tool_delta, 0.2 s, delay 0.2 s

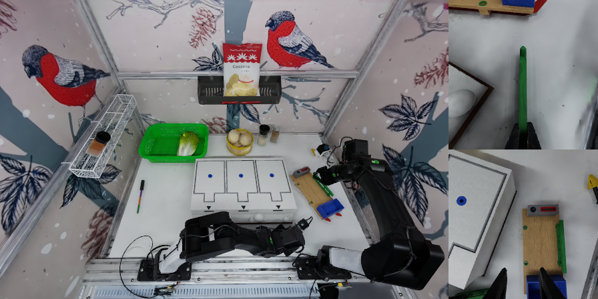R 396 663 421, -18 87 46, 94 1 35, 34. L 285 846 231, 62 71 35, 49 0 -87, 7. Camera 878, 0 76 65, 100 0 0

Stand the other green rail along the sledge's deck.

R502478498518497513500 L504499490501498500493
